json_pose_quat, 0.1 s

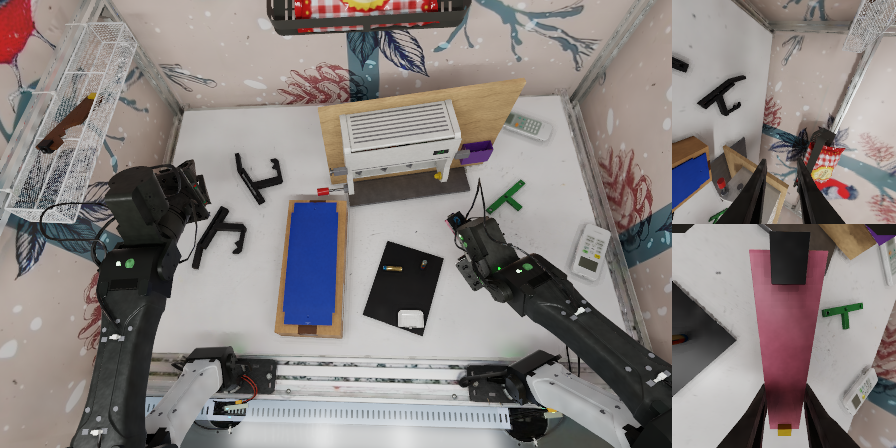R 252 -237 81, 48 -13 -87, 45 -81 37, 35. L 345 325 293, 90 6 -44, 42 20 88, 31. Camera 0 5 853, 39 8 -92, 3 -100 -8
{"right": {"position": [0.252, -0.237, 0.081], "rotation": [0.134, 0.927, 0.273, 0.220], "gripper": 0.035}, "left": {"position": [0.345, 0.325, 0.293], "rotation": [0.392, 0.524, 0.668, 0.355], "gripper": 0.031}}

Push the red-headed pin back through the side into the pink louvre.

{"right": {"position": [0.270, -0.225, 0.098], "rotation": [0.174, 0.889, 0.318, 0.279], "gripper": 0.028}, "left": {"position": [0.359, 0.292, 0.281], "rotation": [0.458, 0.557, 0.612, 0.326], "gripper": 0.032}}
